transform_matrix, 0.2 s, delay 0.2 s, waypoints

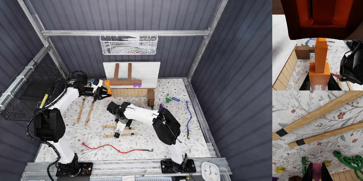R 260 16 75, 21 2 -98, 38 92 10, 13. L 374 103 260, -1 -99 -16, -100 1 0, 25. Camera -131 -53 891, 64 -2 -77, -2 -100 0
right matrix: -0.900 0.383 0.209 0.260 0.395 0.918 0.018 0.016 -0.185 0.098 -0.978 0.075; gripper: 0.013
left matrix: -0.003 -1.000 -0.005 0.374 -0.162 0.006 -0.987 0.103 0.987 -0.002 -0.162 0.260; gripper: 0.025

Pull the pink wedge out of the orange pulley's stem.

right matrix: -0.922 0.352 0.161 0.294 0.345 0.936 -0.071 0.000 -0.176 -0.010 -0.984 0.050; gripper: 0.000
left matrix: -0.005 -1.000 -0.006 0.374 -0.165 0.007 -0.986 0.103 0.986 -0.004 -0.165 0.260; gripper: 0.000
